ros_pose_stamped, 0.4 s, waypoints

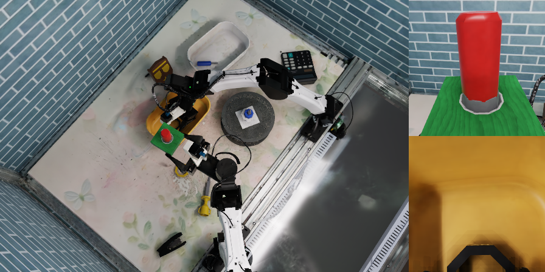R 431 65 32, 4 64 -77, 100 -9 -2, 62. L 310 173 317, 99 10 0, 10 -99 2, 72. Camera 72 344 1417, 17 -21 -96, -79 -62 0
right_pose: {position: {x: 0.4314, y: 0.0646, z: 0.0315}, orientation: {x: -0.696, y: -0.633, z: -0.243, w: 0.236}}
right_gripper: {position: 0.0618}
left_pose: {position: {x: 0.3100, y: 0.1726, z: 0.3169}, orientation: {x: -0.706, y: -0.044, z: -0.706, w: 0.029}}
left_gripper: {position: 0.0718}

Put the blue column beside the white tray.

right_pose: {position: {x: 0.3868, y: 0.0228, z: 0.1379}, orientation: {x: -0.761, y: -0.591, z: -0.190, w: 0.192}}
left_pose: {position: {x: 0.3100, y: 0.1726, z: 0.3167}, orientation: {x: -0.706, y: -0.044, z: -0.706, w: 0.029}}
left_gripper: {position: 0.0310}
